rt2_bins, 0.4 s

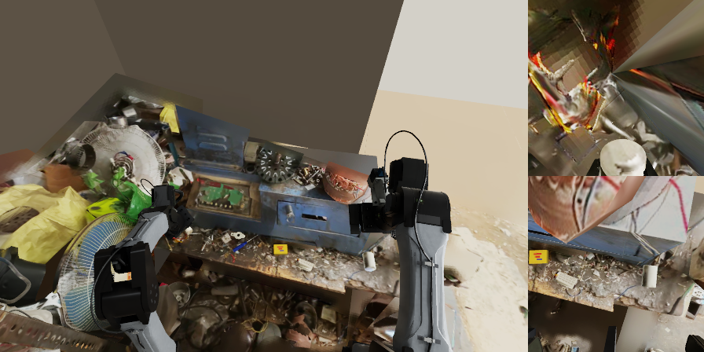R 275 -278 321, 48 0 -88, -3 -100 -2, 92. L 437 277 92, 48 0 -88, 56 -77 30, 24. Camera -102 -25 902, 68 1 -73, -2 -100 -3

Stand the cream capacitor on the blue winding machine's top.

0 128 128 128 128 128 128 0 110 71 171 151 84 105 255
